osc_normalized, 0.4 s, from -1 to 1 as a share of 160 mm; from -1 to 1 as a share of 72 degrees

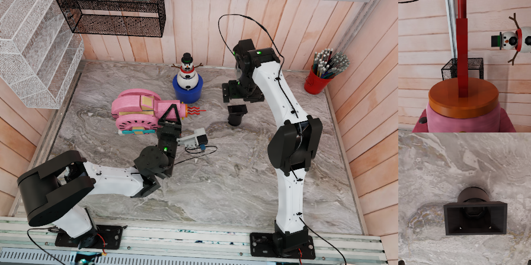R 456 -162 154, 20 6 -98, 12 -99 -4, 90. L 331 53 239, 98 -9 16, 17 6 -98, 60. Camera -91 -30 853, 50 1 -86, 4 -100 2

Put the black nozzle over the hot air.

[-0.002, 0.007, -0.005, 0.000, -0.001, -0.001, -1.00, 0.000, 0.000, 0.000, 0.000, 0.000, 0.000, -0.02]
